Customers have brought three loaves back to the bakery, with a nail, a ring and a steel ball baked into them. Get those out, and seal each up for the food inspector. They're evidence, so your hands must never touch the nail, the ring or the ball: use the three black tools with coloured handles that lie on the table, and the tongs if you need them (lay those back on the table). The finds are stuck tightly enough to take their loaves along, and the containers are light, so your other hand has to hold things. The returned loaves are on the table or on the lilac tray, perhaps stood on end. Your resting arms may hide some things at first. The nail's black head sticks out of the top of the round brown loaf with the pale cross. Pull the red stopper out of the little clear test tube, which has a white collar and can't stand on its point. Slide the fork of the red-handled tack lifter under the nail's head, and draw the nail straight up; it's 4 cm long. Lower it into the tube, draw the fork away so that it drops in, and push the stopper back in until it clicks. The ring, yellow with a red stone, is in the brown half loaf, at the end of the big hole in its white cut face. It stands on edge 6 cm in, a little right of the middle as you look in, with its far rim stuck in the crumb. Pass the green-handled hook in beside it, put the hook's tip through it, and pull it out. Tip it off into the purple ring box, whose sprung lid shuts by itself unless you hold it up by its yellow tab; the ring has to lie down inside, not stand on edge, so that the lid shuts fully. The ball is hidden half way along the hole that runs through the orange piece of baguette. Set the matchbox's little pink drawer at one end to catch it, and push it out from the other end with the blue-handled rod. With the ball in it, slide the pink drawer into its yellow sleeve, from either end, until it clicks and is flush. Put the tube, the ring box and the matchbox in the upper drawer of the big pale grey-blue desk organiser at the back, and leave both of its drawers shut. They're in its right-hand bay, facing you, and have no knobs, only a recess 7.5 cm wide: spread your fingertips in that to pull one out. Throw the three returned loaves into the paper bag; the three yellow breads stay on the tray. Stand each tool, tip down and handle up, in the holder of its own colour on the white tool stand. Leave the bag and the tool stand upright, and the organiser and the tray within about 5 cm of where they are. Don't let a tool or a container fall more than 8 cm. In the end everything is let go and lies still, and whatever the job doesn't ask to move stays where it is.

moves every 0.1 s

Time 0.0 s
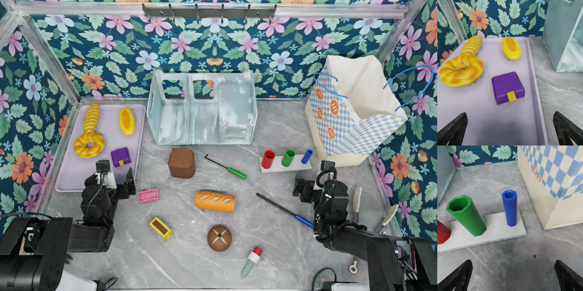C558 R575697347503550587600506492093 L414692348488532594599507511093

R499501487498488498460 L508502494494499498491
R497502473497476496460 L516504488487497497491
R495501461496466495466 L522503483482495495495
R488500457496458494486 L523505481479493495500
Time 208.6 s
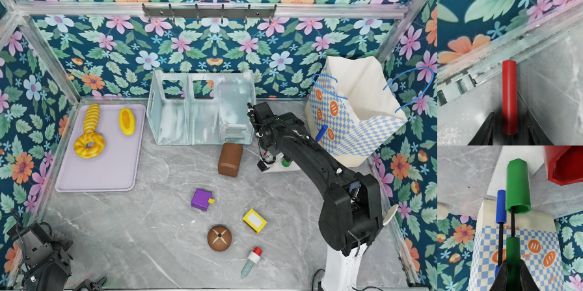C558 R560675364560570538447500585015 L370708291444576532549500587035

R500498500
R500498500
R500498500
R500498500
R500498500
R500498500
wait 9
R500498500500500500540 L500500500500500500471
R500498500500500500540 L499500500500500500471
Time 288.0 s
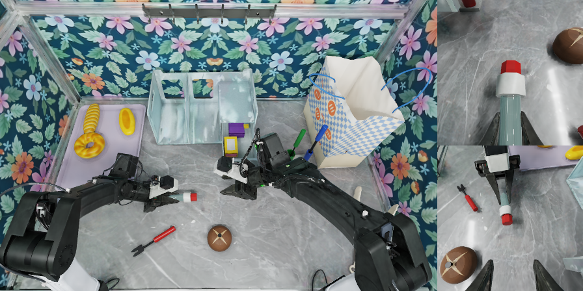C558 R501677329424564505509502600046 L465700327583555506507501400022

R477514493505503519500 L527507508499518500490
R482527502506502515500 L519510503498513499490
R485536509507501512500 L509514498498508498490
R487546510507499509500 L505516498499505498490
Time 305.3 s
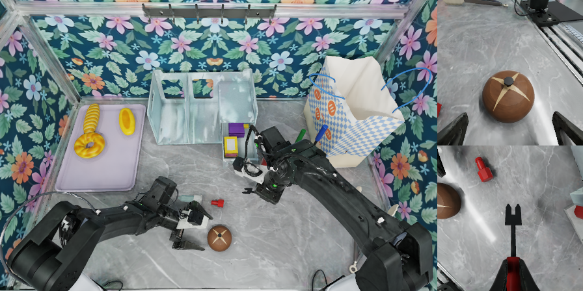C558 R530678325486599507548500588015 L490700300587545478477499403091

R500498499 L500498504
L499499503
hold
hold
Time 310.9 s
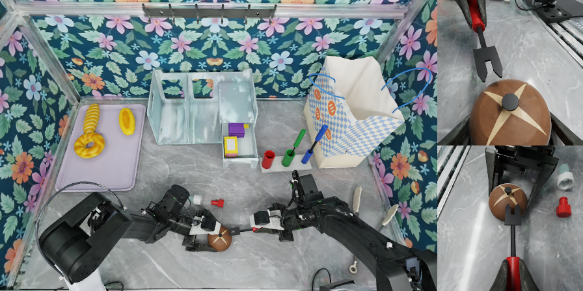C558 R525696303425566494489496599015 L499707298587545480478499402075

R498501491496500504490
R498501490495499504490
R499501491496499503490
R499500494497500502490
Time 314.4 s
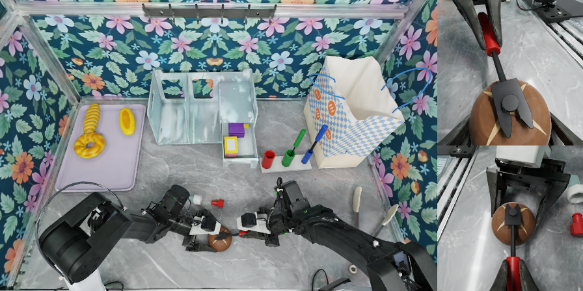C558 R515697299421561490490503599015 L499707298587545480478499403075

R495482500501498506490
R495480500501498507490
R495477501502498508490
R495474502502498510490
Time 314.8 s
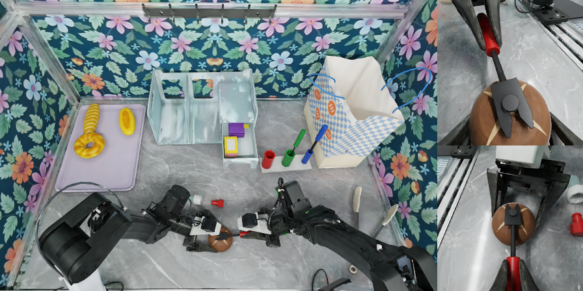C558 R516696299421561491491503600015 L499706298587544479477501403075

R494471503502497511490 L499502500
R494470503502497513490 L497504499
R493471502503497512490 L496506498498499502490
R491473502504496511490 L496507498498499502490
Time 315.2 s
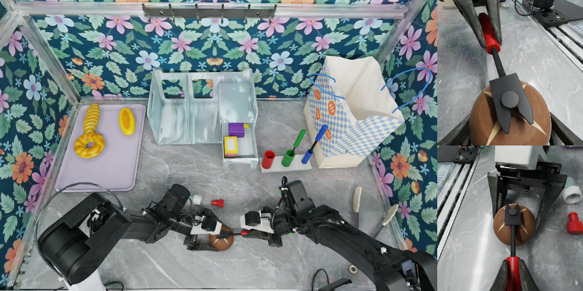C558 R517694299420559491492505600015 L500705298588543480476502403075

R491475503504496510490 L496507498498499502490
R491478503504496510490 L496507498498499502490
R491478503504496510490 L496506498498499502490
R491478503504496510490 L497506498
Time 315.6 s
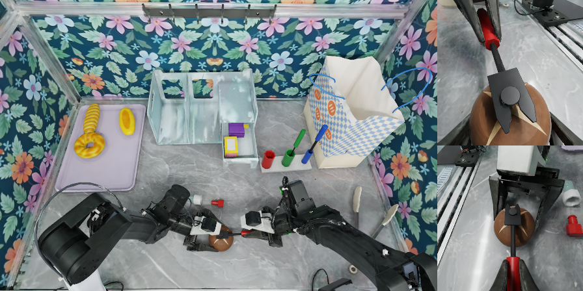C558 R516693299419557491492505600015 L500706298588543480477502403075

R492479504504496509490 L498505499
R493483504504497507490 L498504500
R496490502503498504490 L499502499
R502505502 L501499498
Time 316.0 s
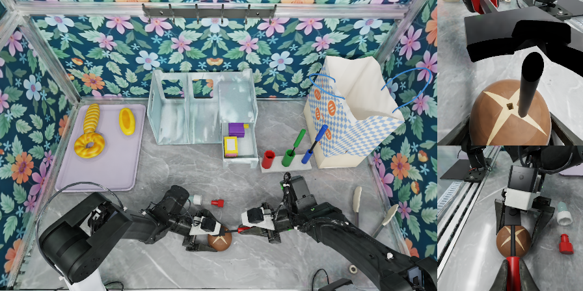C558 R514686299414549489487501599015 L499707298587545481478501402075

R503508501500502497490 L501499498
R503508501500502497490 L501499498
R503508501500502497490 L501499498
R503507501500502497490 L501499498
R503507501500502497490 L501499498
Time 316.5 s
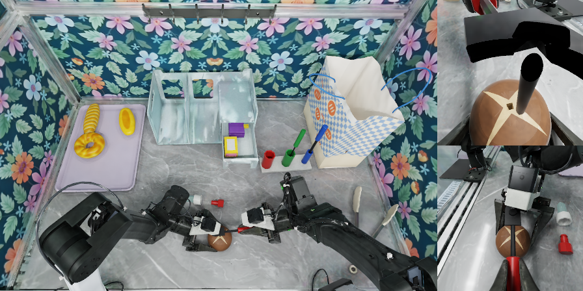C558 R514686300413549489487500599015 L499707298587545481478500402075

R503507501499502497490 L501499498
R503507500499501497490 L501499498
R502506501499501497490 L501499498
R502505500499501497490
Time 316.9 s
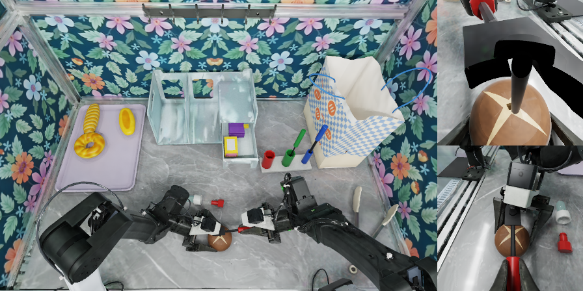C558 R514687300414550490488499599015 L499707298587545481478500402075

R501504500
R501503499
R501502498
R500501498
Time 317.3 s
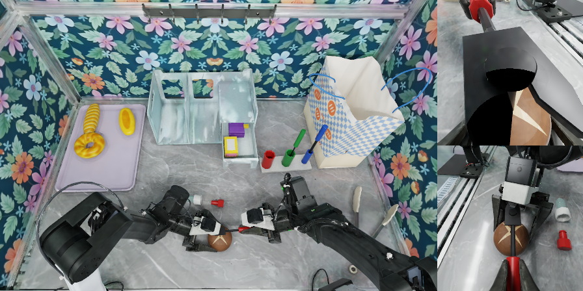C558 R514688300415551491489499599015 L499707298587545480478500402075

hold
hold
hold
hold
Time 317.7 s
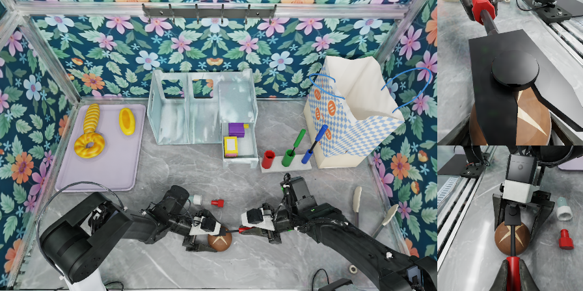C558 R515688300415552490489501599015 L499707298587545480478500402075

hold
hold
L500499500500500500518
L500499500500500500518
L500499501500500500513
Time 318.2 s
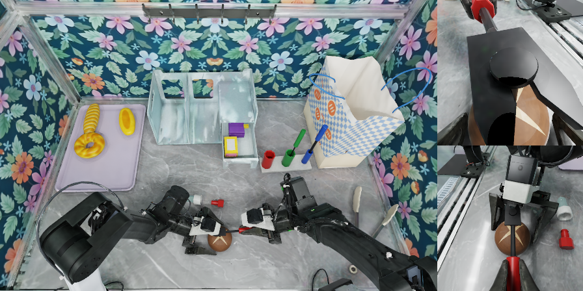C558 R515688300415552490489501599015 L499707298587545480478499402091

L501498501
L501498501
L501497501
L492490504
L484482506
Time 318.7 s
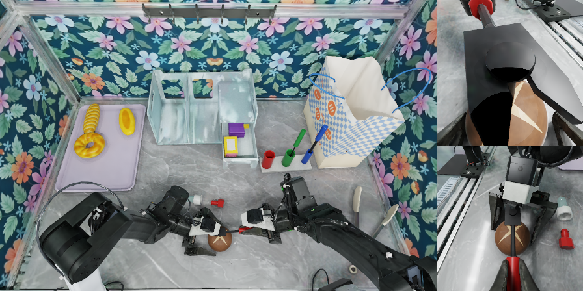C558 R515688300415552490489501599015 L497707298587545479478497402091

L478474509502500501500
L477470510503501502500
L480472512503501509500
L481476512502500514500
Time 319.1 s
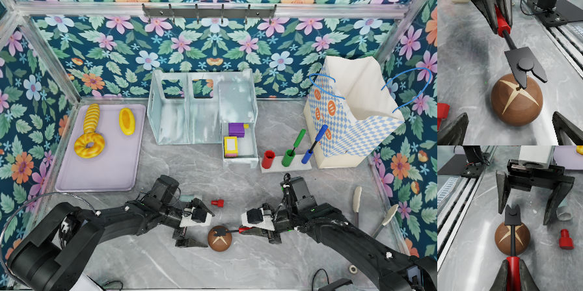C558 R515688300415552490489501599015 L492698303586548482480499402091

R500489500 L481478516502498523500
R500479500 L478481520502495531500
R500480501 L476485524503494539500
R500485500 L472489524503493544500
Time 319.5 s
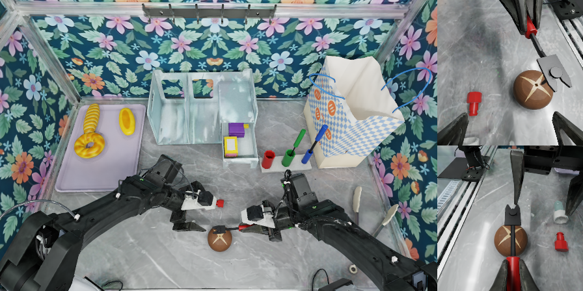C558 R514684301415552490489500599015 L489688313573567488485499401091

R501494497 L467500524504494548500
R501497497 L465512522503495550500
R500497498 L461526522504497552500
R500496499 L459530523505498552500
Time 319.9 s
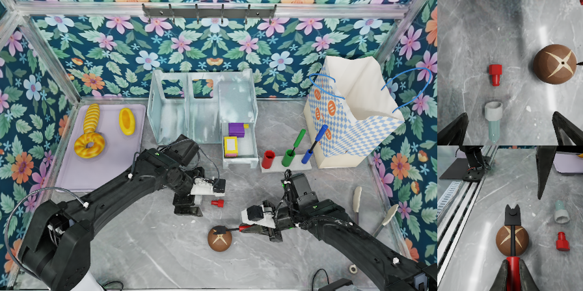C558 R515684300415552490489502599015 L485688322541591494490498401091

R500496499 L460529526508500552500
R500497500 L460526529509501551500
L466516521508501538500
L471507511506500526500
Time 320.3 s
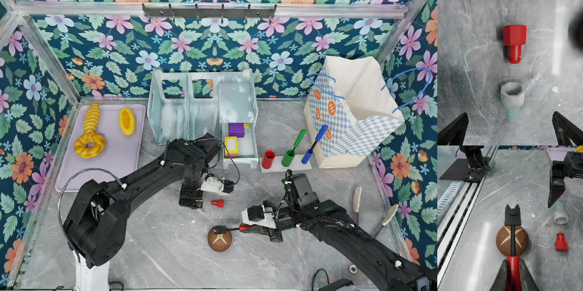C558 R515683300415552490489501599015 L480697330503600499489499401091

L476498503504499516500
L483495501503500510500
L488494501502500508500
L491494502502500506500
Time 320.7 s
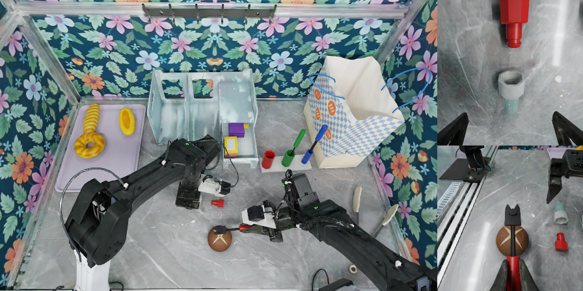C558 R515683300415552490489501599015 L476697330495600500489499401091

L493495501502500505500
L496497500501500503500
L497499499
hold
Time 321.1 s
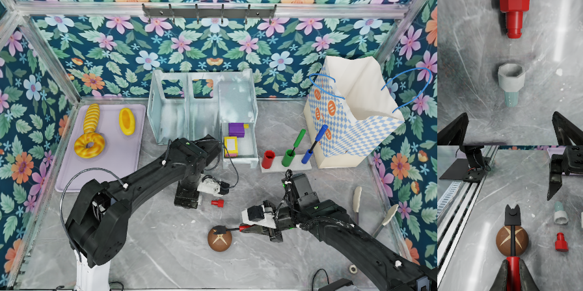C558 R515683300415552490489501599015 L475697330492600501489500401091

hold
hold
hold
L500509500500501499460
L499517500500501498460
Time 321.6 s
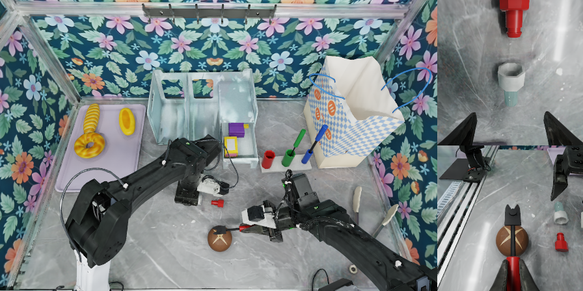C558 R515683300415552490489501599015 L475697330492600501489500401063

L498518499500501498473
L498520499500501498493
L500518501
L500517501
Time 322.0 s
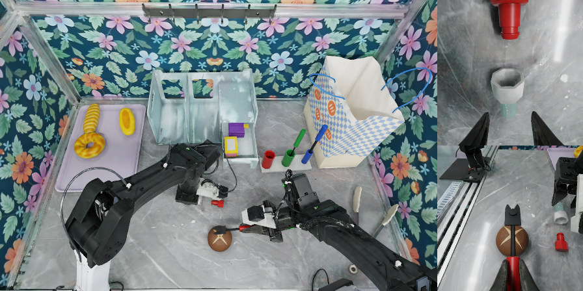C558 R515683300415552490489501599015 L474701329491600501489500401046

L500514501
L500514501
L500514501
L499516500
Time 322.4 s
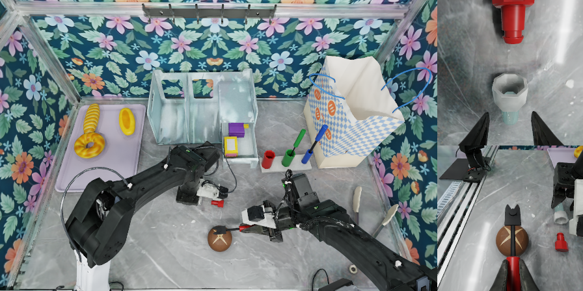C558 R515683300415552490489501599015 L475704330493600502489502401046

L498518499
L497519498
L497517498
L497515499
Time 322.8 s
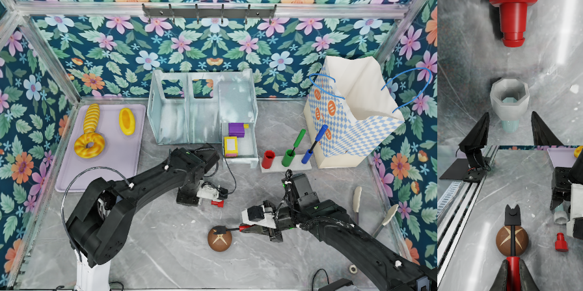C558 R515683300415552490489501599015 L475706330493600503489502401046

L498513499
L497512499
L497511498
L497511498497502501500
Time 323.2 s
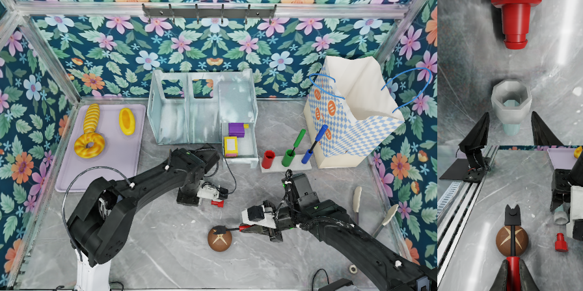C558 R515683300415552490489501599015 L475707330493600503488502401046

L496510498
L497506499
L499502499
hold
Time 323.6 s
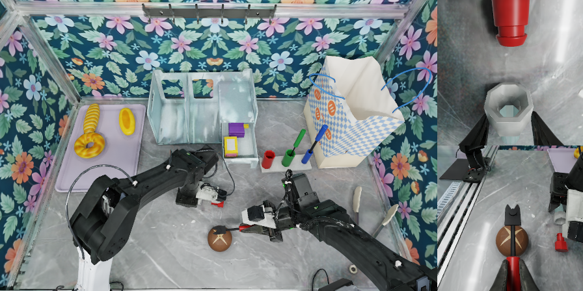C558 R515683300415552490489501599015 L474709330492600501487500401046

hold
hold
hold
hold
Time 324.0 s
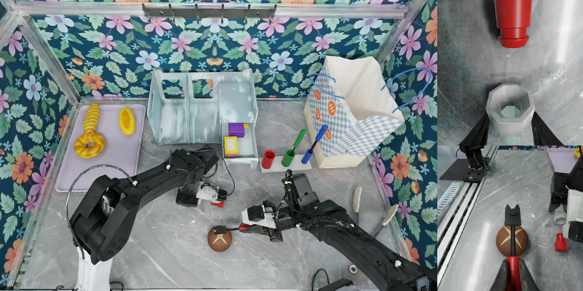C558 R515683300415552490489501599015 L474709330492600502487501401046

L501500499500500499464
L501500499500500499464
L501499499500500499481
L500499499500500500490
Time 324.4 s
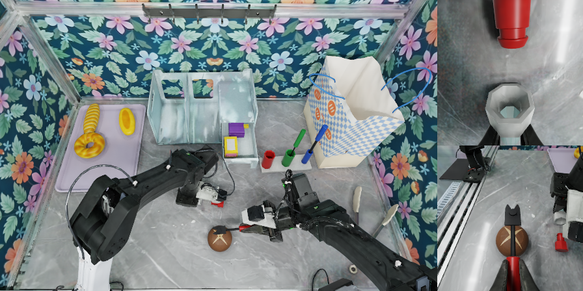C558 R515683300415552490489501599015 L474709330492600501487500401021

L500499499500500500490
L500499499500499500490
L500488499500499496490
L501477498500498493490
L503472495501497483490
L504468495502495476490
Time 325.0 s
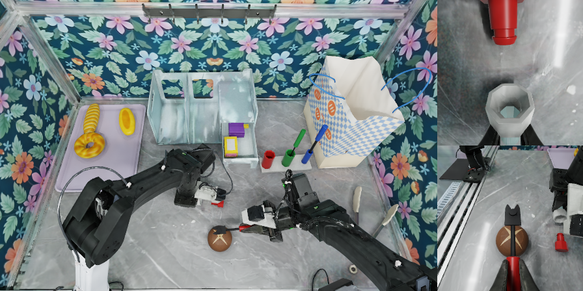C558 R515683300415552490489501599015 L474707328497600500488499401021

L506472493503494466490
L512478495504493459490
L518482496505493454490
L523481500506494451490
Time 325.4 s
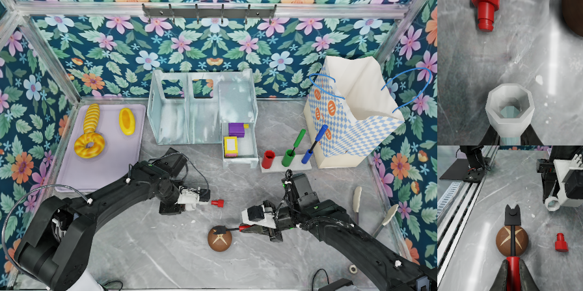C558 R515683300415552490489501599015 L470704320533595500499500400021

L527476504507494449490
L528472506508493448490
L527469507509494450490
L526466508510494452490
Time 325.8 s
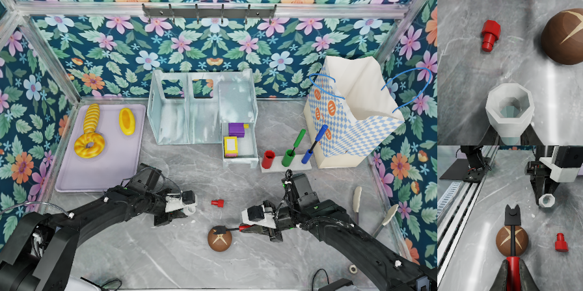C558 R515683300415552490489501599015 L473703316568573507511499401021

R493495511500499500490 L524466508510496457490
R486490522501498499490 L520467508509496461490
R480486531501497498490 L517468508509497466490
R479487530501496497490 L514468510509497469490
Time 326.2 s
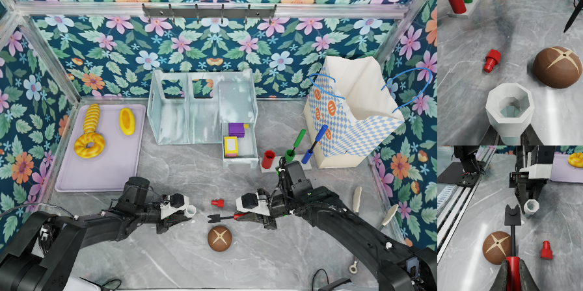C558 R509679308415551489487498599015 L476702314587547514518496402021

R480490527499497496490 L512471511510498473490
R482493525499497495490 L510473511511499477490
R484496521498498495490 L508478512511499481490
R485499518499498494490 L507482511511499485490
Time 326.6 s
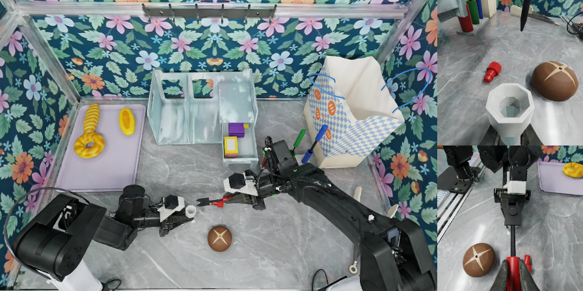C558 R502674318415551486483497598015 L478701314594531517520493402021

R486504511498499494490 L505489510510500489490
R487507506498500494490 L504496510509500492490
R488511500498501495490 L502496509508500495490
R489512498498502495490 L501496508506499497490
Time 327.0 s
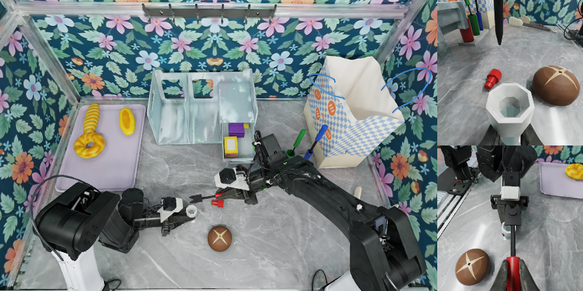C558 R497674320416552483479498598015 L479701315596523517518497402021

R488512499499502496490 L500496508504498499490
R487513500500503496490 L500496508503498499490
R492513501500503496490 L500496508503498499490
R497512502500503496490 L500496508503498499490
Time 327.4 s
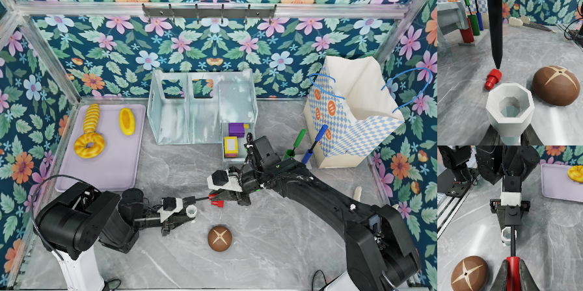C558 R493675319416552483479497598015 L479701315596523517518497402021

R501511502499504496490 L500496508503498499490
R502512501499503495490 L500496508503498499490
R503512500498503495490 L500496507503498499490
R503512500498503495490 L501497505
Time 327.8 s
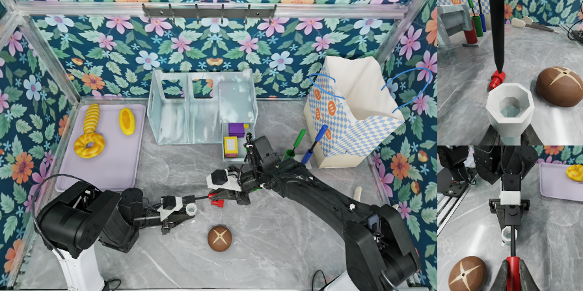C558 R493675320416553484480497598015 L479700316596522519520499402021

R502510499498502496490 L501498502
R502508498499502497490
R501504498
hold
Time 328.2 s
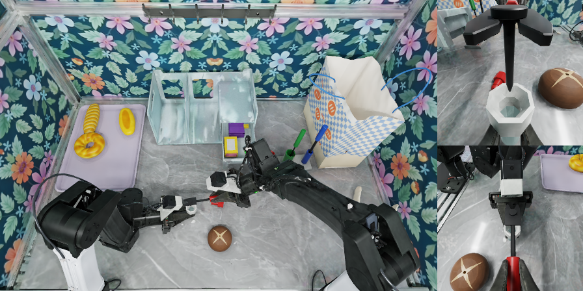C558 R493678319418556485482500598015 L479700317596522520521500402021

R500497501
R499496501
R499496501
R499496501
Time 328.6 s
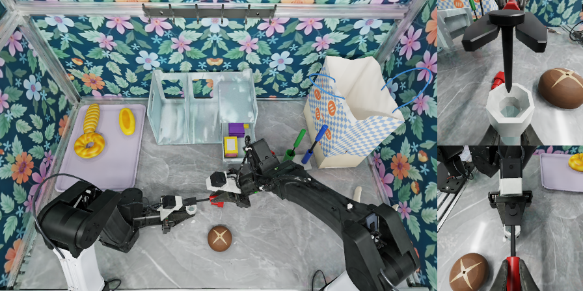C558 R493679320418556485482500598015 L479700317596522520521500402021

R500497500
R500497500
R500497500
R500497500
R500497500
R500497500
R500497500
R500497500
R500497500
R500497500
R500498500
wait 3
R502502499500500496490
R504505498500501491490
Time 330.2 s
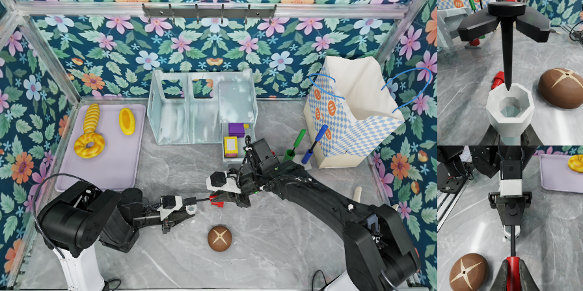C558 R493678319419556486482500598015 L479700317596522520521500402021

R502505500501501492490
R498504502503500495490
R498507502503500497490
R499510503502500497490
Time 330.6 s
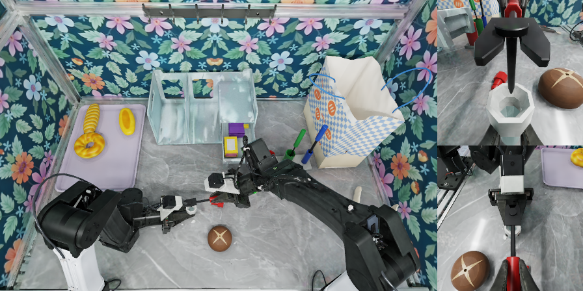C558 R493679319421559486482499598015 L479700317596522520521500402021

R499514503502500497490
R500518503502500497490
R501522502501500496490
R502527501500500495490
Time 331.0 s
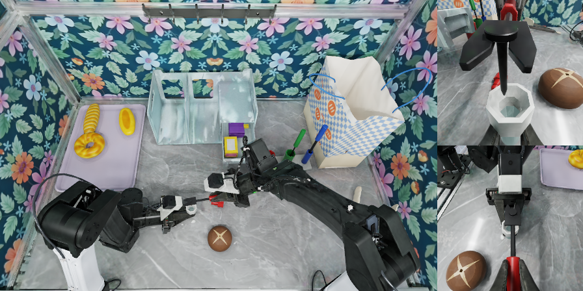C558 R493679320421560488482497598015 L479700317596522520521500402021

R503529500499500495490
R503530499498500494490
R505527498498499495490
R506523497497499495490
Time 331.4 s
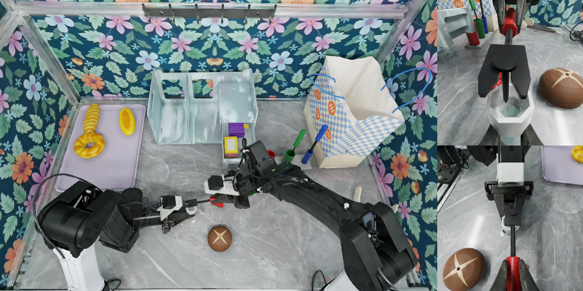C558 R494682320422561488482497598015 L479700317596522520521500402021

R509520497497499495490
R513519498497500495490
R517519498496500495490
R519518499496500494490
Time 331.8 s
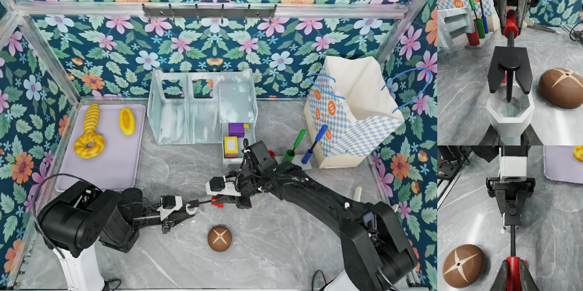C558 R495683320422562488481496598015 L479700317596522520521500402021

R520517499496500495490
R519515498496500495490
R514514497496500496490
R513512497496500496490
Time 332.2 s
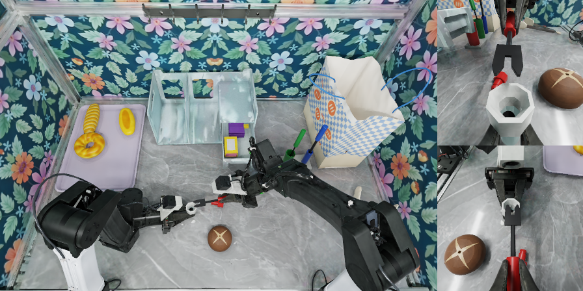C558 R499684321424563488481496598015 L479700317596522520521500402021

R512511497497500497490
R512510498497500497490
R513510499497500497490
R513509499497500497490
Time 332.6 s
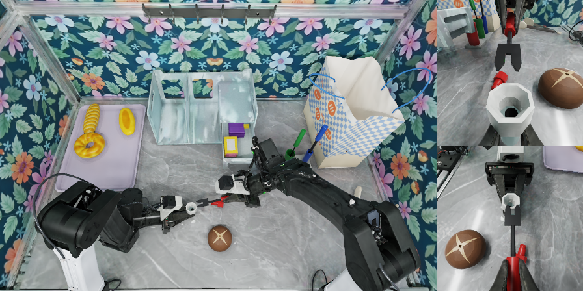C558 R502685322424564488481496598015 L479700317596522520521500402021

R513508499497500498490
R510507498497500498490
R507507497497500498490
R504506496497500498490
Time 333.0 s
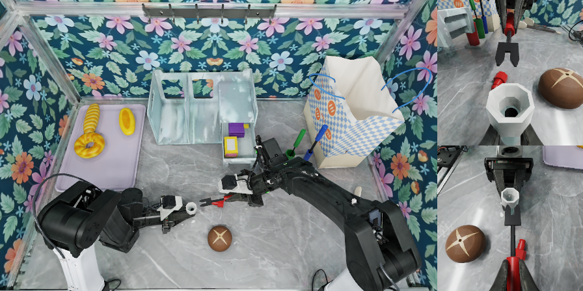C558 R504685322425565488482496598015 L479700317596522520521500402021

R504506497497500499490
R504506497497500499490
R504506497497500499490
R503506497497500499490
R502506497497500499490
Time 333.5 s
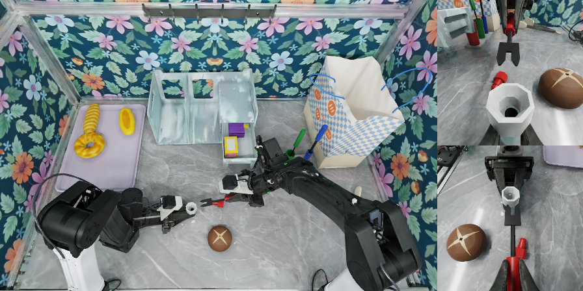C558 R504685322425565488482497598015 L479700317596522520521500402021

R501505497
R501505498
R501504498
R501504499
